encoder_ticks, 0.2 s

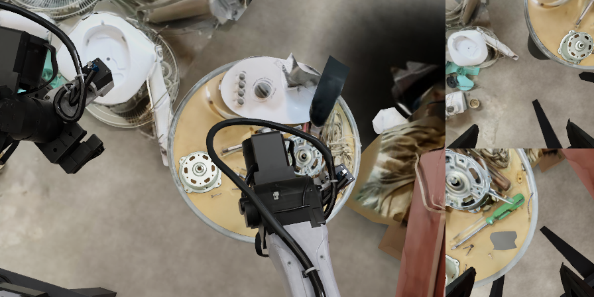R joints 26 92 71 -68 14 66, 272 -137 108, 13 -19 -97, -64 -76 7, 91. L joints 3 84 78 -70 10 33, 303 219 176, 25 -16 -96, -51 -86 1, 91. Camera 152 -61 887, 25 7 -97, 28 -96 0
2350,3093,2852,1277,2205,2804,91,2085,3008,2939,1248,2167,2422,91

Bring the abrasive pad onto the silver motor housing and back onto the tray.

2332,3053,2874,1266,2203,2780,92,2085,3008,2939,1248,2167,2422,91
